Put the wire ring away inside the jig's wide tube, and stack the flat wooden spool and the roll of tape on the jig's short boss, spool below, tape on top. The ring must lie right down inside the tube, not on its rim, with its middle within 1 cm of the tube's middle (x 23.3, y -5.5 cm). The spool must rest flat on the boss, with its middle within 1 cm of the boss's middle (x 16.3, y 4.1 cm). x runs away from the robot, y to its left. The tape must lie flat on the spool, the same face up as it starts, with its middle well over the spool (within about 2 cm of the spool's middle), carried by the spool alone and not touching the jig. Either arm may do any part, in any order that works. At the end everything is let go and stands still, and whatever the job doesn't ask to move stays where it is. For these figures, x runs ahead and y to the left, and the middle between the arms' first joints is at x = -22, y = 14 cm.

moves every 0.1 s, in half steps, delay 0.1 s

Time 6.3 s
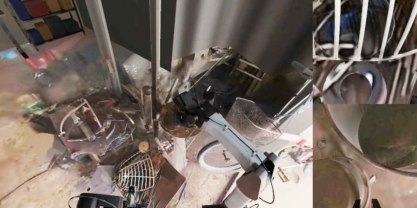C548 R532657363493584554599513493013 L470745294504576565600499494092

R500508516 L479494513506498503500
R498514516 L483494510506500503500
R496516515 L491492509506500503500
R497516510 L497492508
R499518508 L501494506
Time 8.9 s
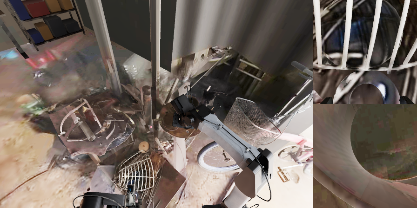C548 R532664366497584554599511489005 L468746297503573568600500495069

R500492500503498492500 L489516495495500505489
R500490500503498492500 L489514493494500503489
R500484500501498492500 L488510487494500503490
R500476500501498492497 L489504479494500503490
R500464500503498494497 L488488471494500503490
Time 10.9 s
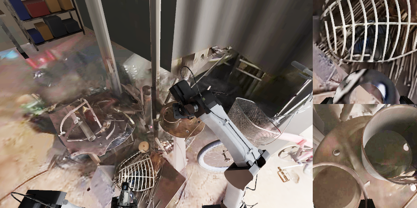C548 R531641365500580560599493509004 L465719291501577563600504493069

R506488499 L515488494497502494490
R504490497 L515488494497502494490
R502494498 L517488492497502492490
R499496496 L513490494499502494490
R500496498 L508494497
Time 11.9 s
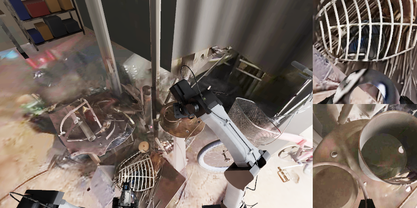C548 R532639365501578562599491509004 L467717290504578563600502492069

hold
R515482518504494497497 L499474510500504500490
R529464539505490493497 L498448518502510500490
R542454561508480485497 L504412532502518498490
R550466576509474479497 L504392544504522499490
R546484575508466471497 L502382548504526501490
R541492565508460467497 L500382548505530505490
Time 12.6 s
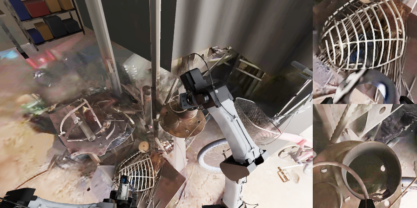C548 R539629372500573568598487513004 L467704294510577563599499486069

R537490564510456466497 L500384548505532507490
R537490564509454464497 L498384549505536509490
R526512557502458467497 L498386549505540509490
R514536549494462471497 L497388551505544509490
R497564537485466476497 L495394555507544509490
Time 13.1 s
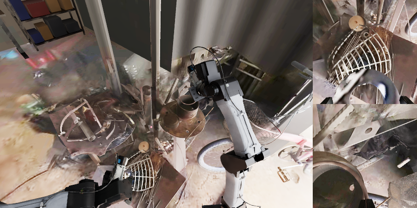C548 R550624385499567574588465533004 L467675306522574563595497470069

R490580530479472479497 L493398557509546507490
R487596524471476480497 L489418558509548507490
R487606524469478480497 L487434556510550503490
R489604522469480482497 L495456541508546501490
R490590517472480484497 L508466527508544499490
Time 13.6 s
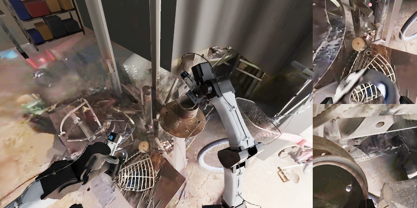C548 R548635389498575566575457550004 L461656321532571562589500454069

R494584513474482485497 L518478512504534499490
R490578517476482489497 L519488506502524498490
R492566513481484492497 L517496504500516498490
R491562511481486492497 L511500507500508498490
R495546509485490496497 L509500509
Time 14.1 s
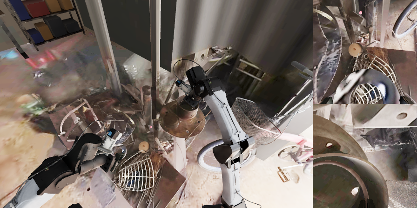C548 R547646390500583556566458563004 L462652322541570558581502441069

R497536508490494499497 L507500509
R497526508494496501514 L507500507
R499522506494498503510 L504498503
R501522504494498503506 L503498504
R501522504492498503500
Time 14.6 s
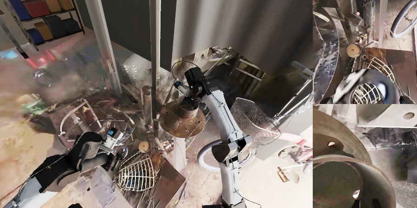C548 R547649391500584554563458565014 L463653323543570557580501440069

R500520502492498501500
R500514500
R497508504
R499504504
R499504504
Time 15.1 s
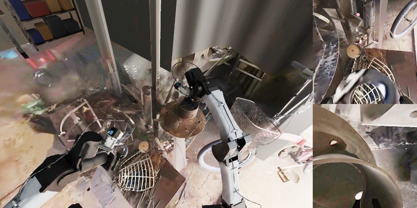C548 R547651391498586551563461567013 L463652323543570557580501440069

R504486499506506503500
R507464495511510509500
R511448489516514512500
R514428482520518515500
R515418478524518517500
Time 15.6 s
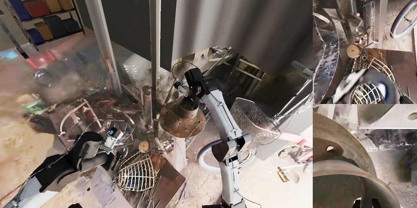C548 R546651392498584554565461565013 L463652323543570558580501440069

R515420478526518517500
R513430474524520517500
R510438470524520517500
R495448446511524523508
R480454424497526527508
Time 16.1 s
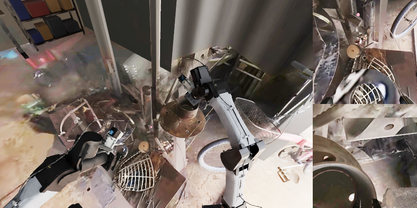C548 R547640390494575566575460553015 L463652323543570558580501440069

R461458406490528532514
R447452406491530536510
R445448400493534541514
R443448401494538545510
R442466397490538546515
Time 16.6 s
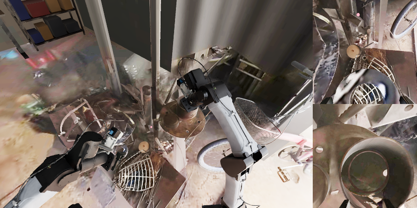C548 R538638373490582557586478546037 L463652323543570558580501440069

R442478397488538546511
R442500397495528535505
R440518399501516524500
R439538401508508515500
R445552404511506511500
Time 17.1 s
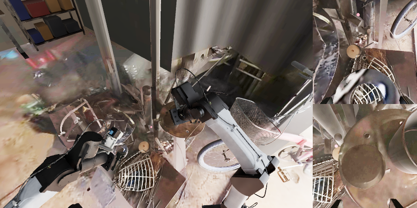C548 R523639353479581554593499537050 L463652323543570558580501440069

R453566415515506506500
R460576425515506506500
R470586439517512504500
R477592451517516504500
R486602470519524504500
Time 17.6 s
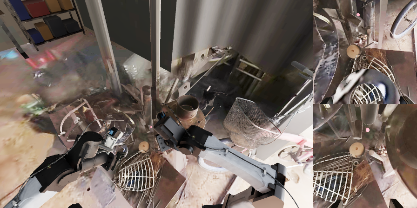C548 R507657337472576559591501542050 L463652323543570558580501440069

R494610483521530503500
R505614495523532503500
R509620505523534503500
R514630512520536499505
R516634512518536498505
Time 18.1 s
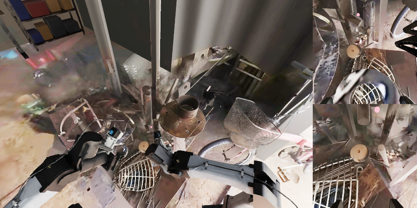C548 R501682334476567570595502531051 L463652323543570558580501440069

R516622512514536496527
R518610512507538495525
R516580512506534499524
R511554511508530503514
R505516509511522507506
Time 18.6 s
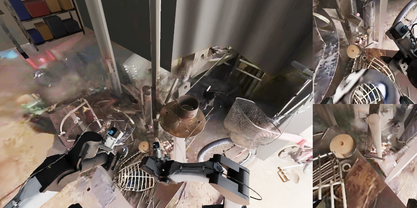C548 R502708336492566574599497514089 L463652323543570558580501440069

R501496506511514507500
R497482504511510507500
R495480505511506507500
R494480503511506505500
R496482503509506505500
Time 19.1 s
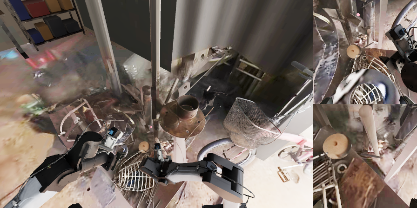C548 R503710337496566575600498508091 L463652323543570558580501440069

R496484503508504503500
R498488502504504501500
R498492502
R498496500
R502500500
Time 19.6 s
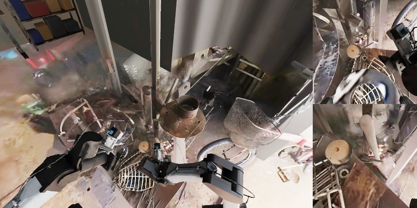C548 R502708338496563578600499505091 L463652323543570558580501440069

hold
hold
hold
hold
R484504514506504499500
R470508530510508501500
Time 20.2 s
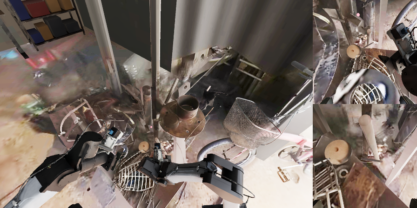C548 R502708338497562578600499505091 L463652323543570558580501440069

R457514544514514500500
R456518550518518498500
R455516554520520499500
R462514549520520499500
R479510537516516500500
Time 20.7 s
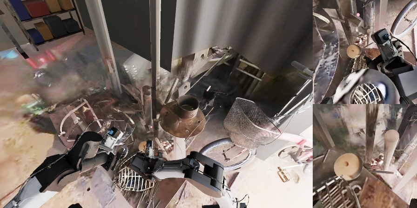C548 R490711346502555584600499498091 L463652323543570558580501440069

R484510530514514500500
R483512526514512500500
R483516526512510500500
R491518521512508498500
R492514519510508499500
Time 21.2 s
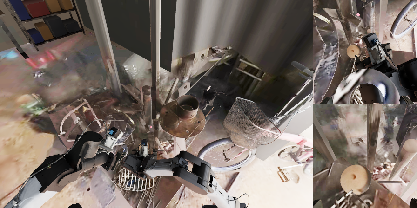C548 R485712351507548588600501491091 L463652323543570558580501440069

R492512517508506499500
R494512517508506499500
R494516515508506499500
R494518515508506499500
R496516513506506499500
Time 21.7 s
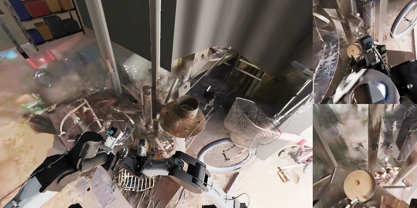C548 R482713353509543590599502489091 L463652323543570558580501440069

R501512510504504499500
R503508508
R505508507
R505510507
R505510505
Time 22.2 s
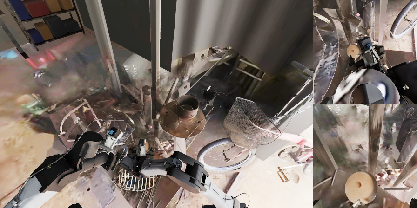C548 R481714354510542590599502488091 L463652323543570558580501440069

R504510503
R502508502
R502504502
hold
hold
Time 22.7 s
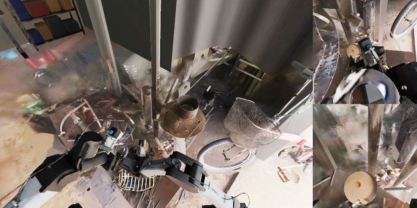C548 R481715354511541590599502487091 L463652323543570558580501440069

hold
R499502506
R495504511500498498500
R494506513499496496500
R496506517499496494500
R494508519499494492500
R494508517499494492500
R494508517497494490500
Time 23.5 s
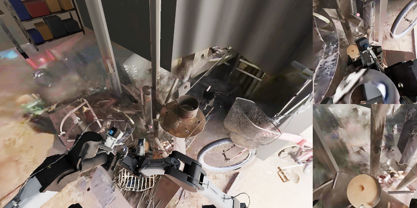C548 R480716357510540591599503488091 L463652323543570558580501440069

R492508515497492490500
R490508515497492492500
R492510515497492490500
R492512515495492491500
R490512515495492493500
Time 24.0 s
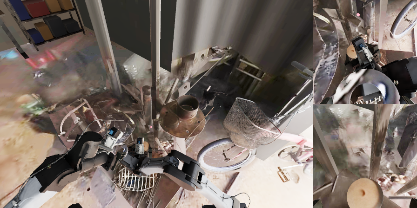C548 R479717359509539592600499491091 L463652323543570558580501440069

R490512517495492493500
R490512517495492493500
R492512515493492493500
R492512515493492493500
R490512517493492495500
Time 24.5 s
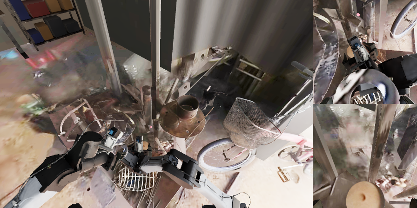C548 R478718362509539592600495493091 L463652323543570558580501440069

R490512515493492495500
R490514515493492495500
R490514517493492495500
R492514515493492495500
R492514517493492495500
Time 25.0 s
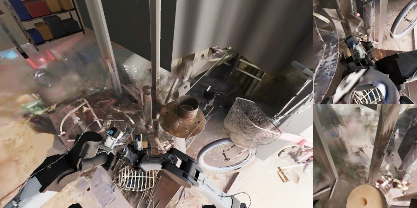C548 R477720365508540591600493494091 L463652323543570558580501440069

R492512517493492495500
R490512515494492497500
R490512515493492495500
R492514515493492495500
R492514515493494495500
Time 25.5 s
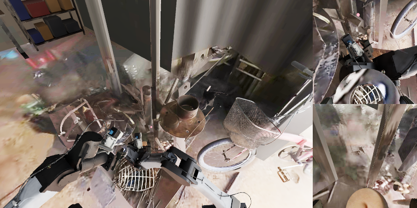C548 R476721368507541591600491496091 L463652323543570558580501440069

R494516517494494497500
R494516517492494497500
R496516515492494497500
R496516515492494497500
R498518512490492497500
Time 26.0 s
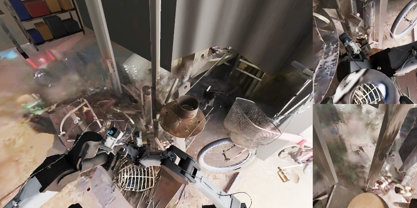C548 R476723372507542591599490497091 L463652323543570558580501440069

R498518512490492497500
R500518514490494497500
R500520514490494497500
R500520512490494497500
R500520512490494497500
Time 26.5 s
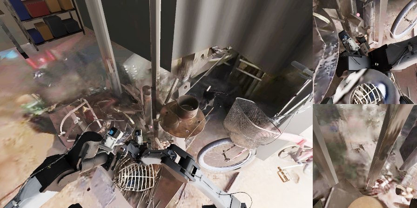C548 R477725375507544589599490498091 L463652323543570558580501440069

R498520512490494497500
R498518512490494497500
R500520512490494497500
R502520512490494499500
R501520510490494499500
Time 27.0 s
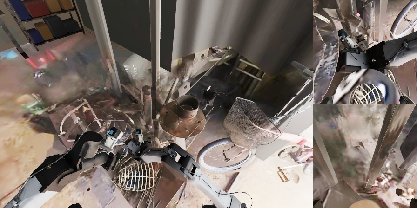C548 R477727377507547588599489498091 L463652323543570558580501440069

R501520510488494498500
R499522510486494498500
R497518508488496500500
R499518508488496502500
R501520506486496502500
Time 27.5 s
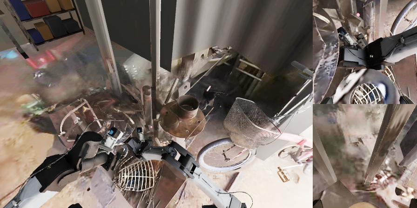C548 R478729379507551586599488499091 L463652323543570558580501440069

R501518506486498502500
R501520506486498502500
R501520506486500504500
R499518504486500504500
R499520504487500506500
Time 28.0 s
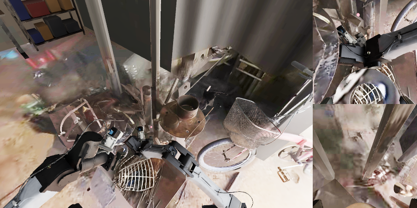C548 R480731381509556582599486499091 L463652323543569558580501440069

R499522504485500506500
R500520502487500506500
R500522500483502506500
R500524498479502507500
R494518499483502510500
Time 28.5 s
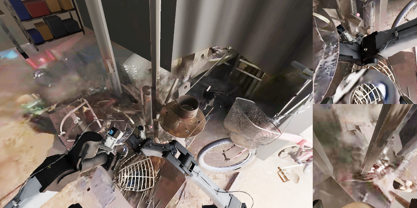C548 R481734381510562578599485499091 L463652323543569558580501440069

R494520499481502511500
R495524495477504509500
R493522495479502511500
R493522495479504513500
R493524493477504511500
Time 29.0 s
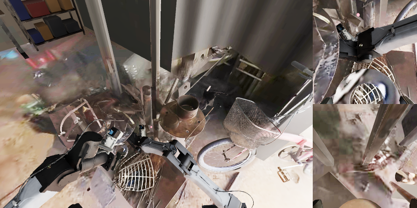C548 R481736381511570571599487498091 L463652323543569558580501440069

R493520493481504509500
R493520493481504511500
R495520493481504509500
R495516495485502508500
R496514497489502508500
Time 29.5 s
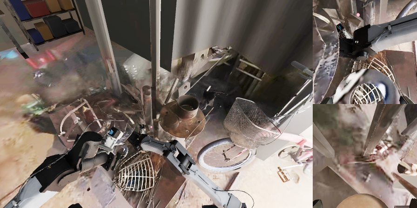C548 R480739380511577563599489496092 L463652323543569558580501440069

R497510494491500507500
R497508494493500505500
R499508494493500505500
R499508496494500503500
R499506496
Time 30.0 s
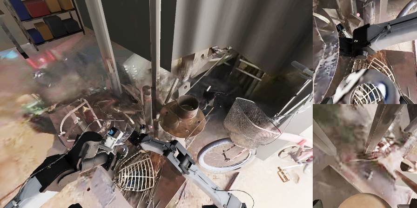C548 R480740380510578561600491496092 L463652323543569558580501440069

R500504498
hold
hold
hold
hold
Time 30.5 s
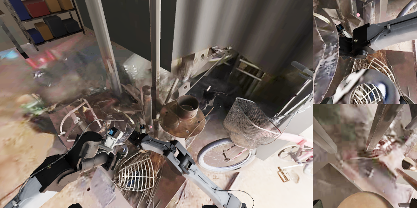C548 R480740380509580560600492496092 L463652323543569558580501440069

R502504498496502501500
R501510496494502503500
R499514496493504505500
R499518496490504503500
R499518494490504503500
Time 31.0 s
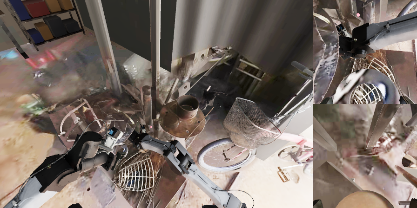C548 R480742379510582557600492495092 L463652323543569558580501440069

R497516494491504505500
R497512492491504505500
R495510493491504505500
R495510493491504505500
R497512492491504505500
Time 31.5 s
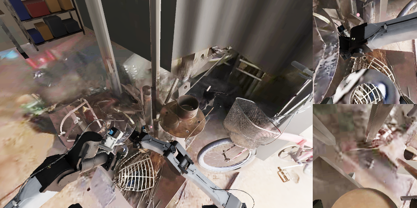C548 R480744378510585551599493493092 L463652323543569558580501440069

R497514492490504503500
R497512492490504503500
R496508497494502503500
R497506496
R499506496
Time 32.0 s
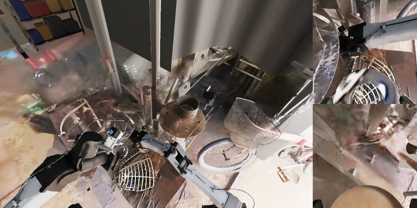C548 R480746377510588546599494490092 L463652323543569558580501440069

R499506496
R499506496
R501506496
R501506496
R501506496
